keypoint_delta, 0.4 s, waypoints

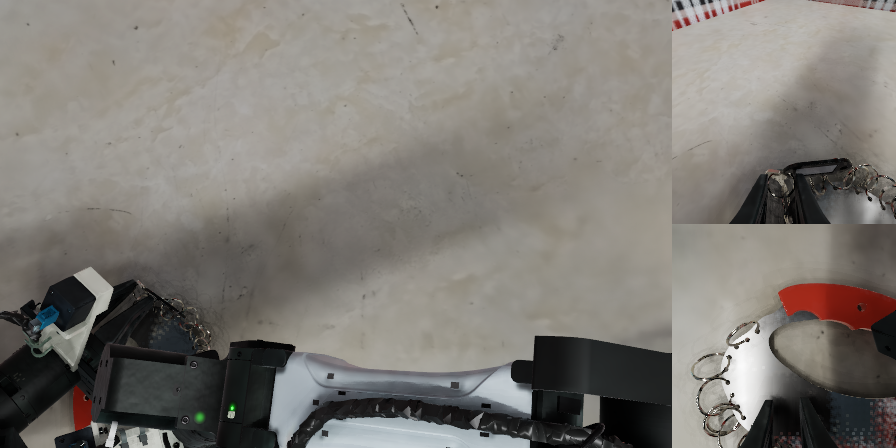R -163 752 -9, -45 88 -13, -30 -1 95, 20. L -202 735 111, 62 39 68, 74 -2 -67, 20. Camera 773, -1 97 24, 100 1 0

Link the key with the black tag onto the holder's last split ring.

R501503500506502496504503504 L500507501509500491491500507
